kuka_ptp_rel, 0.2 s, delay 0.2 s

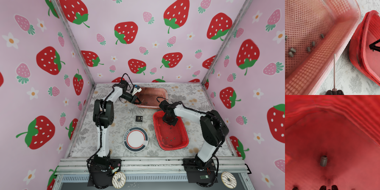R joints 34 102 67 -53 7 69, 275 -145 39, 9 -9 -99, -58 -81 2, 6. L joints -12 127 105 -59 53 28, 419 81 119, -7 -80 -59, -67 -41 62, 4. Camera -124 63 878, 63 0 -77, -1 -100 0

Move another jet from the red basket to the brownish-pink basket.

R: PTP_REL {A1 1.45, A2 3.25, A3 8.08, A4 4.40, A5 2.58, A6 0.17}
R: GRIP(1.5)
L: GRIP(0.0)
